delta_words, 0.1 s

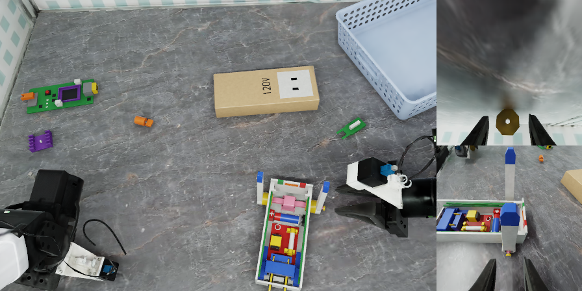R 148 649 235, -85 49 17, 19 -2 98, 30. L -364 690 162, -48 87 9, -19 0 -98, 44. Camera 713, -8 88 47, 100 9 0

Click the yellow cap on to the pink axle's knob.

R right 0 tipaway 0 open 1 L left 5 down 1 away 2 tipleft 1 open 1
